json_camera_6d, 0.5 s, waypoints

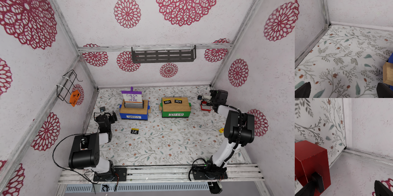R 508 -20 984, 15 -36 92, 6 -93 -37, 81. L -308 123 932, -26 -48 84, 96 -23 16, 92. Camera 888, -3 -63 -77
{"right": {"position": [0.508, -0.020, 0.984], "rotation": [-0.987, -0.110, 0.120, 0.057, -0.926, -0.374], "gripper": 0.081}, "left": {"position": [-0.308, 0.123, 0.932], "rotation": [-0.117, -0.849, -0.516, 0.959, -0.231, 0.163], "gripper": 0.092}}

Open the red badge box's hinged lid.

{"right": {"position": [0.509, -0.022, 0.999], "rotation": [-0.986, -0.111, 0.121, 0.067, -0.945, -0.319], "gripper": 0.080}, "left": {"position": [-0.308, 0.122, 0.932], "rotation": [-0.117, -0.848, -0.516, 0.959, -0.232, 0.163], "gripper": 0.092}}
